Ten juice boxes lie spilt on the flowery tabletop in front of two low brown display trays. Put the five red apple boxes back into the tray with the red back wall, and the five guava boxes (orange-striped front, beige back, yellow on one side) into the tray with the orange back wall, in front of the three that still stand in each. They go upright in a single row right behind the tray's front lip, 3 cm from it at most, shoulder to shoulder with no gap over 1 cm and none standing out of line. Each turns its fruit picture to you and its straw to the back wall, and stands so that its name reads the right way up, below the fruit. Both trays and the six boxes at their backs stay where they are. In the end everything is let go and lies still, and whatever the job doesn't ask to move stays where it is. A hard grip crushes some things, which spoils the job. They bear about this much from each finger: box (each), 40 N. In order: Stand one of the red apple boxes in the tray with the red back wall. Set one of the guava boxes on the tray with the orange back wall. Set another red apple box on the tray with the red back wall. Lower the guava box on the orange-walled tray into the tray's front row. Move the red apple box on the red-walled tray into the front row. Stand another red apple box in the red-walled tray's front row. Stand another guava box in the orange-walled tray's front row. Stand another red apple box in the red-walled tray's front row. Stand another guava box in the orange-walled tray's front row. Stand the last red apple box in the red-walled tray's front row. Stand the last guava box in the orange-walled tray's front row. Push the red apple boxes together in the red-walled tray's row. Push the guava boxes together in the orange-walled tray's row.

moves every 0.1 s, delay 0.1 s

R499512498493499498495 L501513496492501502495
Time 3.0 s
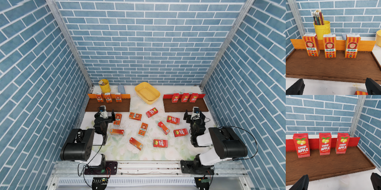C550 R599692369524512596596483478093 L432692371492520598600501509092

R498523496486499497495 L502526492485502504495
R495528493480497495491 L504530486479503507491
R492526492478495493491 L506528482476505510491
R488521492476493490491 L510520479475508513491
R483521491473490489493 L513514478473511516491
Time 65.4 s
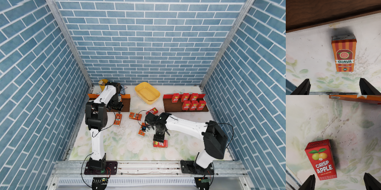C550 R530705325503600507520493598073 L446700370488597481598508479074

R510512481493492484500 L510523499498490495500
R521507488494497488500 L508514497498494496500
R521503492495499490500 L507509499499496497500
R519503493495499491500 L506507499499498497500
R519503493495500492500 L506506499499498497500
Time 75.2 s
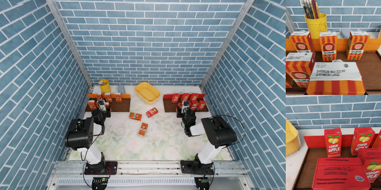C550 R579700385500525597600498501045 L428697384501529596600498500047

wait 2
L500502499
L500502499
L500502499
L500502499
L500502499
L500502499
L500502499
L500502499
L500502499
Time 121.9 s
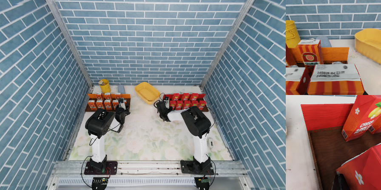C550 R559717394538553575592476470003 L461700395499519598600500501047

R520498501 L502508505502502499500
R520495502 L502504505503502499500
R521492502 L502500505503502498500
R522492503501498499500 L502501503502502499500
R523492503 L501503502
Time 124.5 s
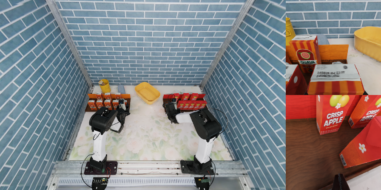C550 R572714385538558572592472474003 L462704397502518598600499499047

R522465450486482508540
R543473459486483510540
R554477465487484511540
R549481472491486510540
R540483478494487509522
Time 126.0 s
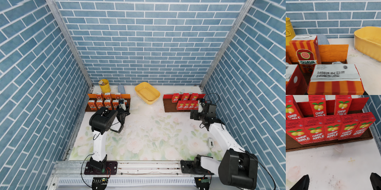C550 R604690364516570570599489488091 L462704397502518598600499498047

R496498501
R498499501
hold
hold
hold
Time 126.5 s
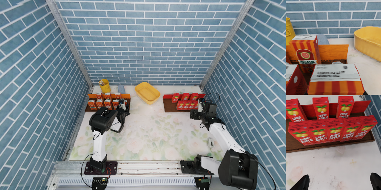C550 R604689364514569571599490490091 L462704397502518598600499498047

L500501500500500500514
L500501500500500500513
L500500500500500500508
hold
L500498501
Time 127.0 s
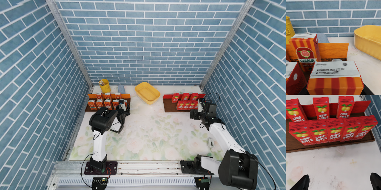C550 R603689364514569571599490490091 L462705396502519598600499498059

L500498501
L500497500
L501497499
L501495495
L501493491
L502490483
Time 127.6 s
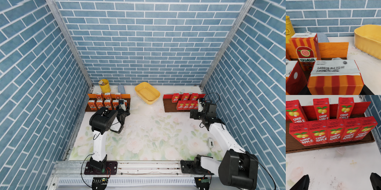C550 R603689364514568572599490490091 L461706395502520598600500498059

R500502499 L503482478503499498500
R500502499 L502490464497498499500
R500502499 L499501453490496500500
R500502499 L498504457484491500495
R500502499 L499503466482487500495
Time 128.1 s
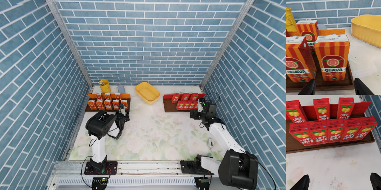C550 R603689364514568572599490490091 L462707384503527596600501497059

L502503481480483501491
R500502499 L501509489478480503491
R500502499 L501511495477478507491
R500502499 L500512493477477511491
L508505500482479513491
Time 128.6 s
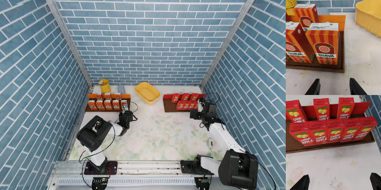C550 R603689364514568572599490490091 L468707378489549587599503511043

L517501508487481515491
L512509519491485515491
L503514526493487514491
L490515521496490511491
L485510517498491507491
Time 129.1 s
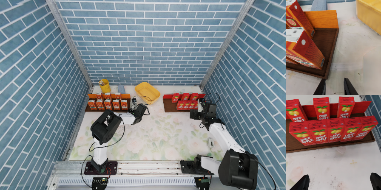C550 R603689364514569571599490490091 L479710387471557576596517523026

L485501509500493505491
L490494507502495503491
L494492504502496503492
L495492503502496503493
L495492503502496503495
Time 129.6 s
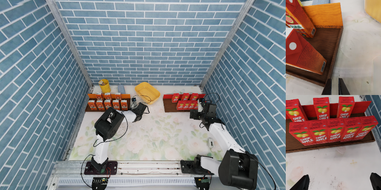C550 R603689364514569571599490490091 L476714389466559574594521526010

L495492503503496502500
L495494502502497502500
L496498501
L498498501
hold
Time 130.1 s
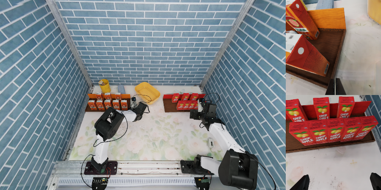C550 R603689364514569571599490490091 L475712390463557574593523529004

hold
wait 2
L500502501
L500502503
L500503507501501499500
L500503511
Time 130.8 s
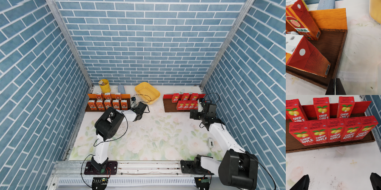C550 R603689364514569571599490490091 L474712390462556573592523530004

L498505514502502498500
L496507515502502499500
L492506512502503499500
L490505508501504499500
L488502504501504498500
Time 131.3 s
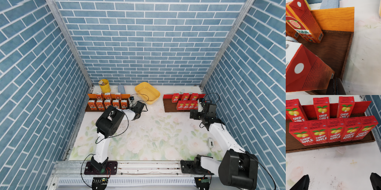C550 R603689364514569571599490490091 L470714394460555573591524532004

L486503500500504498500
L486500499500505498500
L486496500501505498500
L486492501502505498500
L486488502503504497500
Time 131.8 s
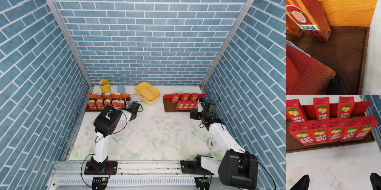C550 R603689364514569571599490490091 L462718394460557572592525531004

L485488502503504497500
L484488502502504497500
L484488501502504498500
L484489501502504498500
L482489500503503498500
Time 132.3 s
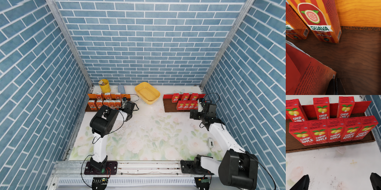C550 R603689364514569571599490490091 L455718395461558572592524530004

L482489501503503498500
L480489500503502499500
L478490499
L480490498
L483490498
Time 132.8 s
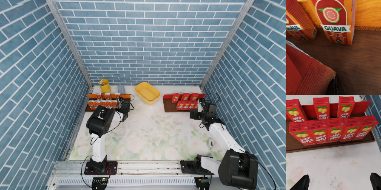C550 R603689364514569571599490490091 L448719395463558572593523529004

L488489498502501500500
L491489498
L493490498
L493490498
L494490497502499501500
